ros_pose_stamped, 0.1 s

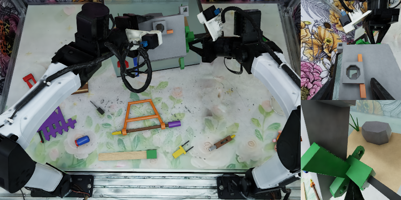R 426 -112 186, 36 79 -50, 69 -59 -43, 0. L 411 15 287, 53 -78 -33, -66 -13 -74, 61. Camera -1 3 844, 34 2 -94, 1 -100 -2
right_pose: {position: {x: 0.4257, y: -0.1125, z: 0.1863}, orientation: {x: -0.824, y: -0.264, z: -0.339, w: 0.369}}
right_gripper: {position: 0.0000}
left_pose: {position: {x: 0.4113, y: 0.0147, z: 0.2875}, orientation: {x: 0.479, y: -0.660, z: 0.579, w: 0.021}}
left_gripper: {position: 0.0608}

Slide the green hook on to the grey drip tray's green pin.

right_pose: {position: {x: 0.4258, y: -0.1125, z: 0.1862}, orientation: {x: -0.823, y: -0.265, z: -0.340, w: 0.370}}
right_gripper: {position: 0.0005}
left_pose: {position: {x: 0.4026, y: 0.0259, z: 0.2872}, orientation: {x: 0.479, y: -0.663, z: 0.575, w: 0.023}}
left_gripper: {position: 0.0614}
